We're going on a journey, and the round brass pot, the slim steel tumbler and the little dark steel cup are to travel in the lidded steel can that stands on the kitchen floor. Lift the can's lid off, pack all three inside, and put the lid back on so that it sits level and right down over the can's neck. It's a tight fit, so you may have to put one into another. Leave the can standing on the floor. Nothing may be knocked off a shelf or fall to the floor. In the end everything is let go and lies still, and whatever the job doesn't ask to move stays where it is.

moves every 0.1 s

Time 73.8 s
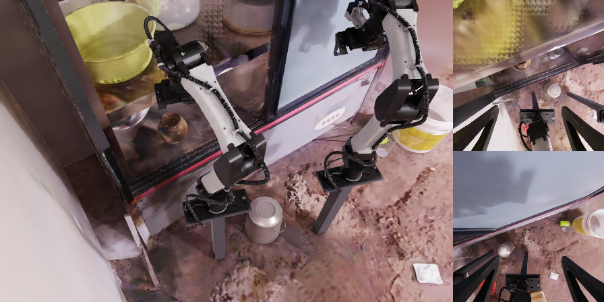C554 R595668476487589544597501525094 L468670424491590543597499522094

R487499493505498500500 L500497505507499503500
R475498486510496501500 L500494509513498506500
R465498479513494502500 L503488511519496507500
R463493477515494504500 L505480513524495508500
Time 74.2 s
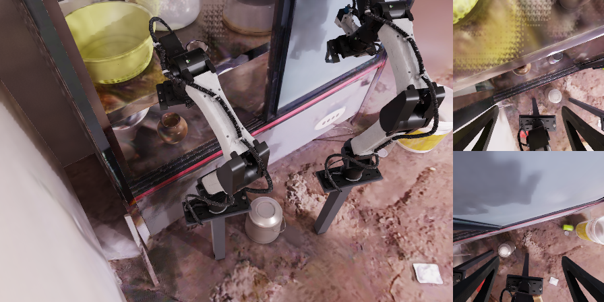C554 R586670470482586547594501534094 L469670425487585552597501523094

R477492488512498504500 L502482511519496506500
R478496492510498505500 L504480510512495499500
R475500492509497505500 L507477509506495493500
R470501487509494505500 L505469517509496494500
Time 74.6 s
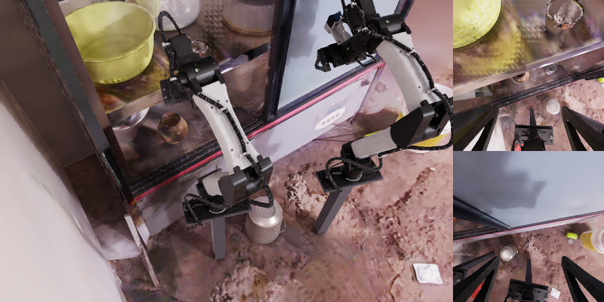C554 R577671465475582552591501542094 L471663428484577562596499526094

R471497487510494506500 L501465524512496496500
R478494492509497506500 L499470524513496497500
R478496493508497506500 L496464528517496500500
R476497493508496506500 L494457531520495502500
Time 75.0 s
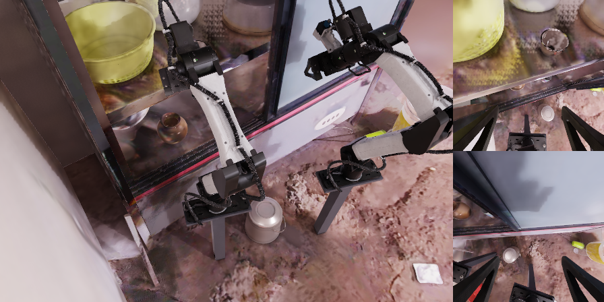C554 R568672460467578553586501551094 L471657435485572568596493529094

R478497493507496506500 L494456529520495503500
R476495493507496506500 L494451529522494502500
R475495493507495507500 L494449529522493502500
R475496493506495506500 L495449526522494502500
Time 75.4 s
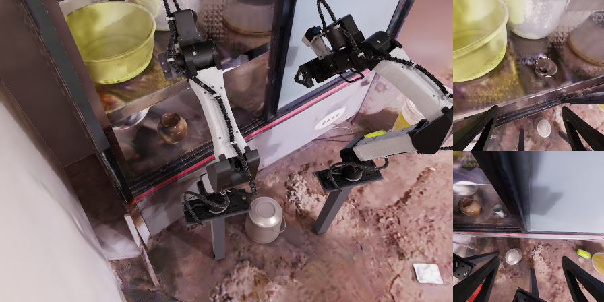C554 R559674456459575552580502560094 L471648444483561577595488530094

R471498492506495506500 L497461515517496501500
R466498491506494506500 L498476504511497500500
R471498494505496505500 L499483499507498501500
R470501496504498504500 L500485499506499501500
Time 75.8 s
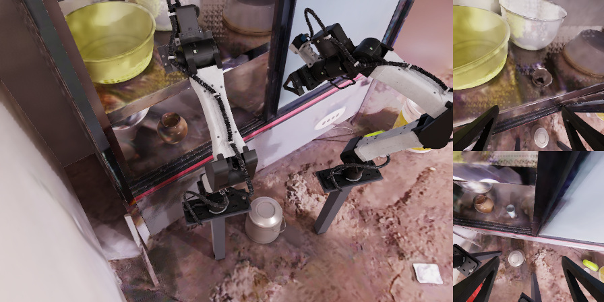C554 R549675451452572549573502568094 L471644446482556581594486531094

R466505497503498504500 L500485499506499502500
R463508495503497503500 L500485498506499502500
R462509495503499504500 L499485498506499502500
R460506495504500505500 L499484498506499502500
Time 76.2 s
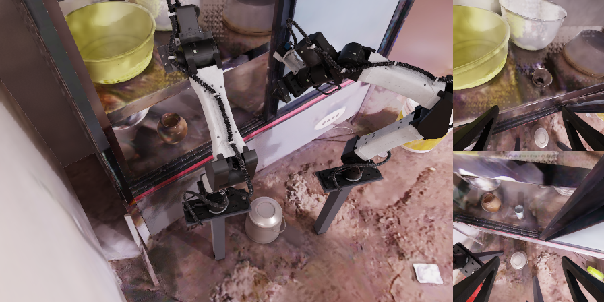C554 R538679447448572546568501573094 L471644446482556581594486531094

R458506494504501506500 L500485498506499502500
R457509497504504507500 L500485499506499502500
R457511500504506507500 L500485499506499502500
R457512501504507507500 L499485498506499502500
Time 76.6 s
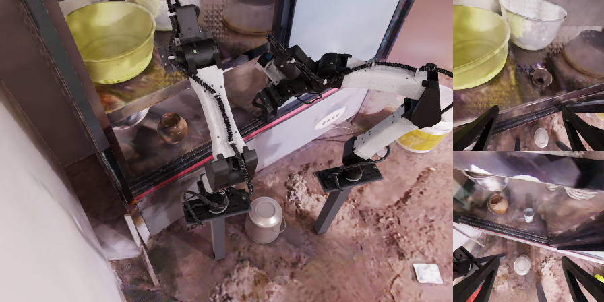C554 R525685444447571546566501575094 L471644446482556581594486531094

R470505504503507507500 L499485498506499502500
R470505505504508508500 L499485499506499502500
R468508506504509508500 L500485499506499502500
R462513504504508507500 L500485499506499502500
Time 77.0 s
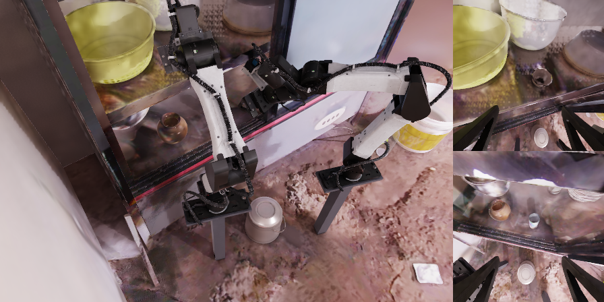C554 R515689443446568550569502572094 L471644446482556581594486531094

R460517505505508507500 L500484498506499502500
R459513506506509508500 L499485498506499502500
R462508506507509509500 L499484498506499502500
R460506505508508510500 L500485498506499502500
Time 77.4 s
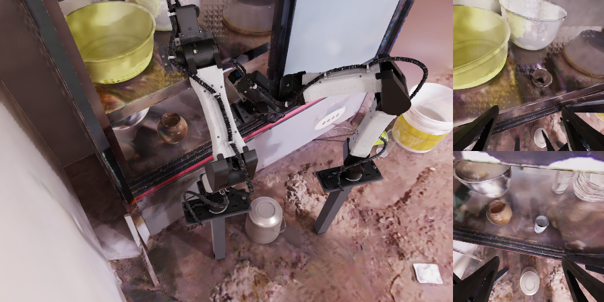C554 R503699443448566554572499569094 L471644446482556581594486531094

R457501505509507511500 L500485499506499502500
R458496504509507512500 L500485499506499502500
R455494502510505512500 L499485499506499502500
R454493500511504512500 L499485498506499502500
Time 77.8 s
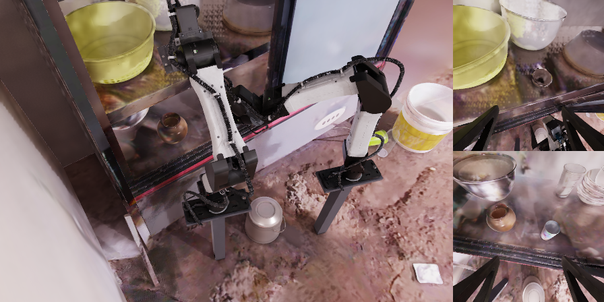C554 R492705443448561560574497568094 L471644446482556581594486531094

R457492500510504511500 L499485498506499502500
R457495499511503510500 L500485499506499502500
R456497498512503510500 L500485499506499502500
R460496497511502509500 L500485499506499502500
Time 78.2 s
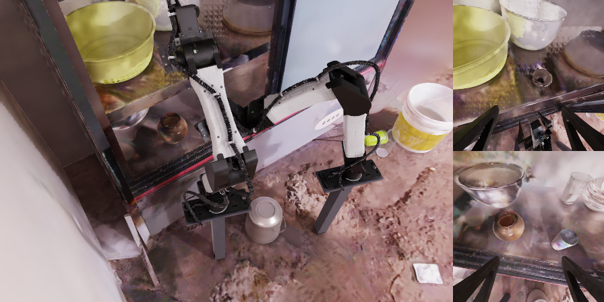C554 R480710441445553564574495567094 L471644446482556581594485531094

R459498496511502509500 L499485498506499502500
R461496498510502510500 L499485498506499502500
R462495499510502511500 L500485499506499502500
R474493500508502509500 L500485499506499502500
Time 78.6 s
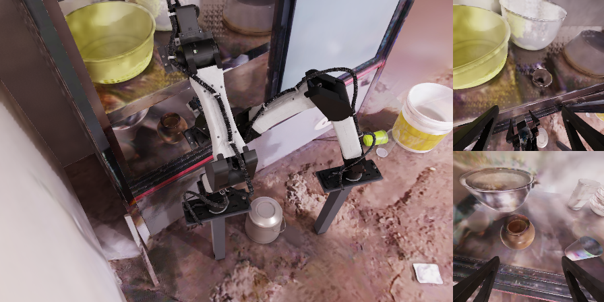C554 R470714440442546568574494567094 L471644446482556581594485531094

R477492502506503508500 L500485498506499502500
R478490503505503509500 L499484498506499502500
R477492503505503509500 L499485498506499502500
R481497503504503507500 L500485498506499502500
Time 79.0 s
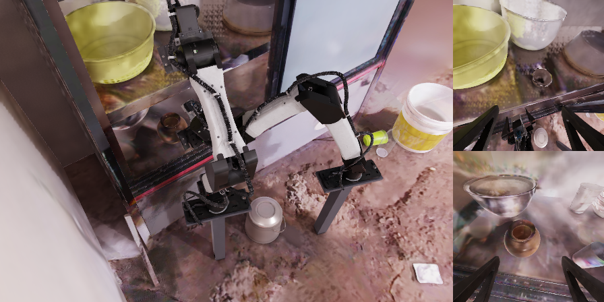C554 R465715440441541569575496566094 L471644446482556581594485531094

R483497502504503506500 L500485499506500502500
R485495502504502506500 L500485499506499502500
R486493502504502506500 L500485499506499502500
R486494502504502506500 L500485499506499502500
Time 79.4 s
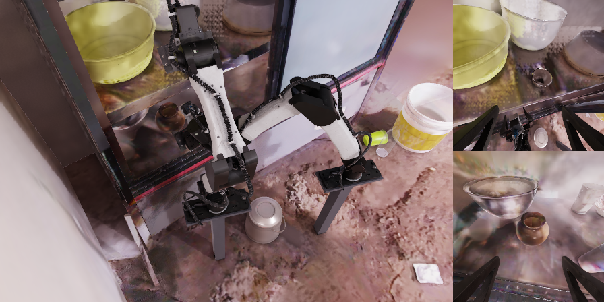C554 R462717441440538570575497566094 L471644446482556581594485531094

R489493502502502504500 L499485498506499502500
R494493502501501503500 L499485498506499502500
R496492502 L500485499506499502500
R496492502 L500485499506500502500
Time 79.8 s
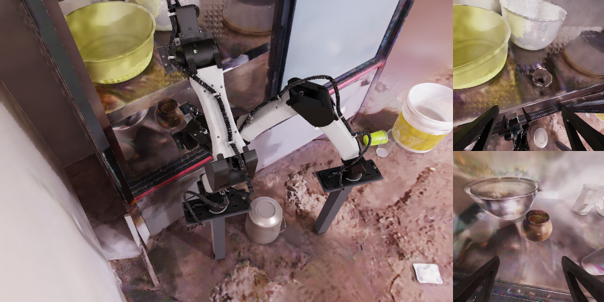C554 R461717441440537571575498566094 L471644446482556581594485531094

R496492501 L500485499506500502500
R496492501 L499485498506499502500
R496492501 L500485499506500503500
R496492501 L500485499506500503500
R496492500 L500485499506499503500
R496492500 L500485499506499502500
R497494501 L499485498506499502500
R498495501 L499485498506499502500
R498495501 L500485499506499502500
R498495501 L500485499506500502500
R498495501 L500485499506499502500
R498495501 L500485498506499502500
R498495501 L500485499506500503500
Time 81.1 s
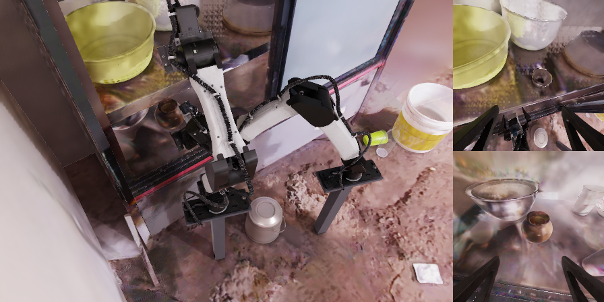C554 R461716441439537571575498566094 L471644446482556581594485531094

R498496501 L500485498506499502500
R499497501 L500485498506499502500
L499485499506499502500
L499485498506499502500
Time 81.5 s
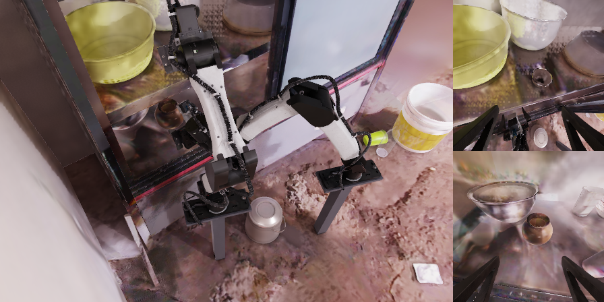C554 R460715441439536571576499565094 L471644446482556581594485531094

L499485498506499502500
R493503508501497501500 L500485499506500502500
R486506514502492502500 L500485499506500502500
R484510521502489503500 L500485499506500503500
R485516528502488502500 L500485499506500503500
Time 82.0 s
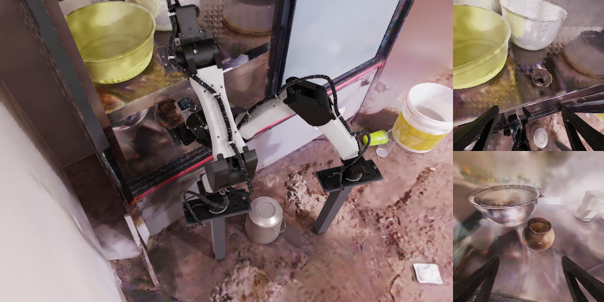C554 R457715446436532570573499568094 L471644446482556581594485531094

R486517529502487501500 L500485499506500502500
R486517525502486501500 L500485499506499502500
R485517522501485501500 L500485499506500502500
R484514521501485501500 L500485499506500503500
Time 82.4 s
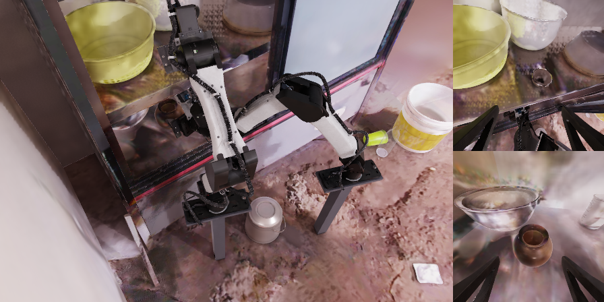C554 R455718457430530565568498573094 L471644446482556581594485531094

R483514522501487501500 L500485499506499503500
R481513523500489501500 L500485499506500502500
R480513518500491500500 L499485498506499502500
R480514513499493498500 L500485498506499502500
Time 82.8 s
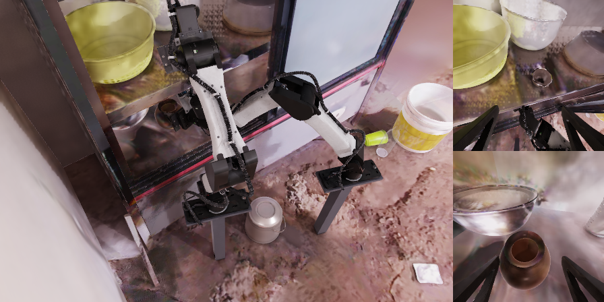C554 R451721467427528563565498576094 L471644446482556581594485531094

R482515506498494497500 L500485499506500502500
R485517503498494496500 L500485499506499503500
R488521503497495495500 L499485498506499503500
R490523505497496494500 L500485499506500502500
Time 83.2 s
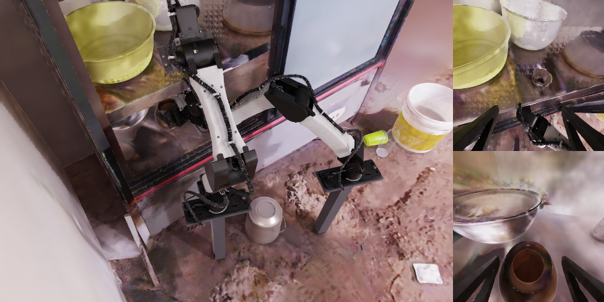C554 R445721469426526562563498577094 L471644446482556581594485531094

R491522507497496494500 L500485499506499502500
R491520506497496495500 L500485499506500502500
R493518504497496496500 L500485498506499503500
R496518501497496496500 L499485498506499502500
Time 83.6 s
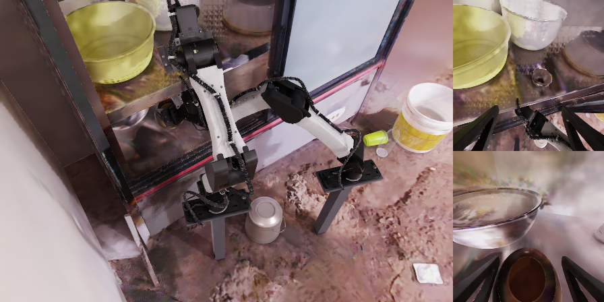C554 R443721472426526562564498577094 L471644446482556581594485531094

R499518498497496495500 L500485499506499502500
R499511495498497497500 L500485499506500502500
R499504493498497500500 L500485499506500502500
R499503493498497500500 L499485498506499502500
R498504493498496500500 L500485499506499503500
R499504494498496500500 L500485499506500503500
R499504495498497500500 L500485499506499502500
R499504494498497500500 L500485498506499502500
R499504495498497500500 L500485499506499502500
R499504495498497500500 L500485499506500502500
R499504495498497500500 L499485498506499502500
R499504495498497500500 L500485498506500502500
R499504495498497500500 L500485499506500503500
R499504496498497500500 L500485499506500503500
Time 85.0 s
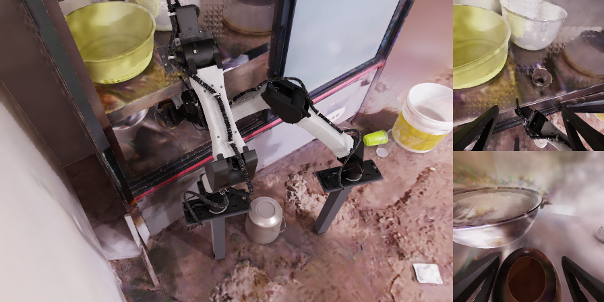C554 R443722472426527561563498577094 L471644446482556581594485532094

R500504496499497499500 L500485499506500502500
R500504497 L499485499506499502500
R501504497 L500485499506500502500
R501503497 L500485499506500503500
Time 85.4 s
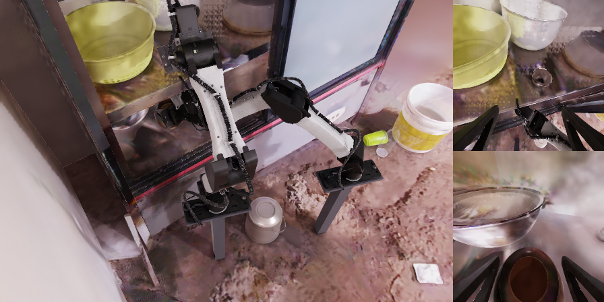C554 R442722471425527560562499578094 L471644446482556581594485532094

R501503498 L500485499506500503500
R501503498 L500485499506500502500
R501503498 L500485499506500502500
R501503498 L500485499506500502500
R501503498 L500485499506500502500
R501503498 L500485499506500502500
R502503498 L500485499506500502500
R502502499 L500485499506500502500
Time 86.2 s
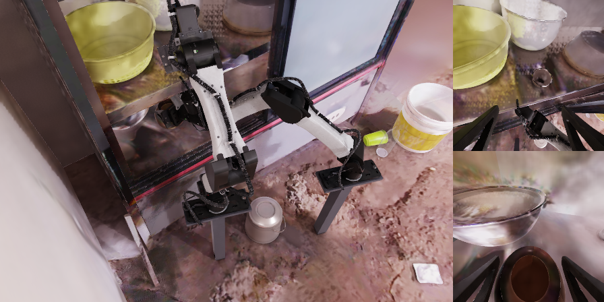C554 R442723471424528559561499579094 L471644446482556581594485531094

L501485499505500502500
L501487498505500502500
L501490498504500502500
L501495498
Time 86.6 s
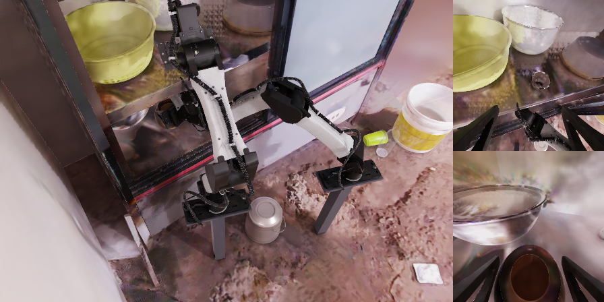C554 R442723471424528559561499579094 L471641446481552583594485531094

L500497500
hold
R500497500
R500497500
R500497500
R500492500499501502500
R501486500499502502500
R501487500499502502500
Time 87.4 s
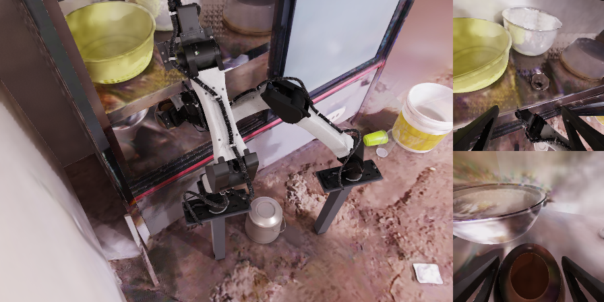C554 R443724471425529559561499579094 L471640446481551584594485531094

R502487501499502502500
R501490500
R500493500500500501500
R500495499
R500495499500500501460
R500494500500500501460
R500493500500500501460
